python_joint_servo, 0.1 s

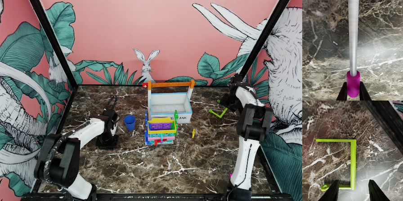R joints -13 136 117 -56 5 29, 506 -430 62, 23 -14 -96, -66 -75 -5, 47. L joints -13 90 53 -54 0 -9, 239 245 56, -2 0 -100, -8 -100 0, 16. Camera -136 48 887, 64 -1 -76, 0 -100 1
right.servo_j([-0.218, 2.366, 2.035, -0.973, 0.086, 0.498])
right.gripper.move(0.047)
left.servo_j([-0.229, 1.563, 0.921, -0.938, -0.005, -0.158])
left.gripper.move(0.016)

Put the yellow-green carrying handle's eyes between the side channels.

right.servo_j([-0.222, 2.410, 2.009, -0.910, 0.082, 0.492])
right.gripper.move(0.046)
left.gripper.move(0.004)
